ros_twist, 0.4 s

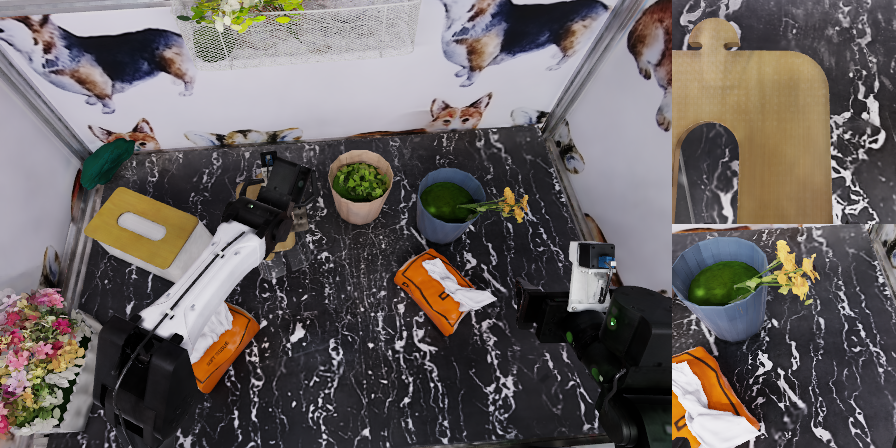R 265 -327 237, 81 -6 -59, -7 -100 0, 89. L 498 96 116, 57 6 -82, 8 -100 -1, 57. Camera 79 5 843, 47 -2 -88, -8 -100 -2

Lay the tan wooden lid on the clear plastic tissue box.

right_twist: {linear: {x: 0.000, y: 0.000, z: 0.000}, angular: {x: 0.00, y: 0.00, z: 0.00}}
right_gripper: {position: 0.089}
left_twist: {linear: {x: 0.000, y: 0.000, z: 0.001}, angular: {x: 0.00, y: 0.00, z: 0.00}}
left_gripper: {position: 0.058}
